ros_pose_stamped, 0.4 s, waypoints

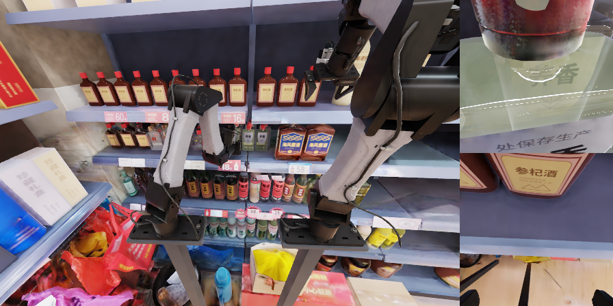R 277 -259 300, 49 -2 -87, -1 -100 1, 92. L 458 35 29, 95 -20 -26, -21 -98 -1, 58. Camera -257 6 420, 84 6 -53, 5 -100 -3
right_pose: {position: {x: 0.2772, y: -0.2593, z: 0.2998}, orientation: {x: 0.968, y: -0.006, z: 0.251, w: 0.008}}
right_gripper: {position: 0.0920}
left_pose: {position: {x: 0.4585, y: 0.0354, z: 0.0290}, orientation: {x: 0.788, y: -0.087, z: 0.607, w: 0.062}}
left_gripper: {position: 0.0583}

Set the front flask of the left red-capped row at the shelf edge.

right_pose: {position: {x: 0.2742, y: -0.1993, z: 0.2598}, orientation: {x: 0.906, y: -0.067, z: 0.417, w: 0.016}}
right_gripper: {position: 0.0755}
left_pose: {position: {x: 0.4180, y: 0.0433, z: 0.0690}, orientation: {x: 0.777, y: -0.080, z: 0.621, w: 0.063}}
left_gripper: {position: 0.0480}
